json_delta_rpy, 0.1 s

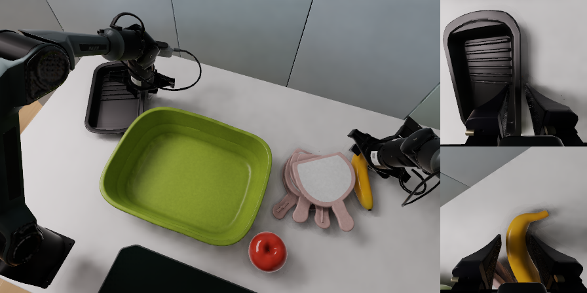R 468 -276 23, 40 18 -90, -28 -91 -31, 56. L 447 332 28, 7 27 -96, 40 -89 -23, 27. Camera 24 -58 700, 44 17 -88, 35 -94 0

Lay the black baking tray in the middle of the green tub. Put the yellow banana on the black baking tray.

{"right": {"position": {"x": -0.3, "y": 0.9, "z": 0.0}, "rotation": {"roll": 0.1, "pitch": -0.4, "yaw": 0.1}, "grip": 0.26}, "left": {"position": {"x": 0.0, "y": 0.1, "z": -0.4}, "rotation": {"roll": 0.3, "pitch": 0.1, "yaw": -0.1}, "grip": 0.00}}
